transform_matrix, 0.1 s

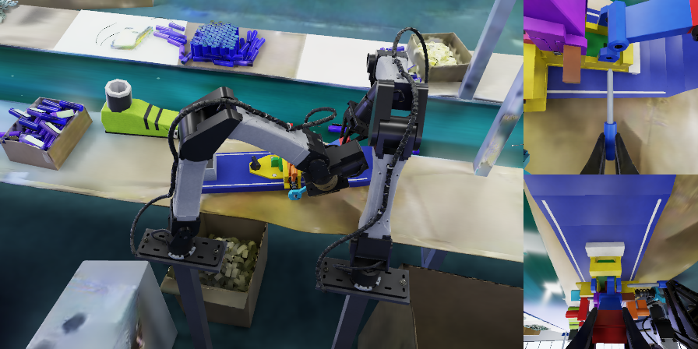R 330 -139 123, -13 41 -90, -97 -25 3, 26. L 216 -114 70, 56 -13 -82, 23 -92 31, 11. Camera -579 -89 970, 66 12 -74, 19 -98 0
right matrix: 0.212 -0.968 -0.133 0.330 -0.876 -0.248 0.414 -0.139 -0.434 0.029 -0.901 0.123; gripper: 0.026
left matrix: 0.796 0.234 0.558 0.216 0.364 -0.922 -0.133 -0.114 0.484 0.309 -0.819 0.070; gripper: 0.011

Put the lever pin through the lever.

right matrix: 0.218 -0.969 -0.118 0.332 -0.873 -0.248 0.421 -0.138 -0.437 0.011 -0.899 0.123; gripper: 0.000
left matrix: 0.796 0.234 0.558 0.216 0.364 -0.922 -0.133 -0.114 0.483 0.309 -0.819 0.070; gripper: 0.000
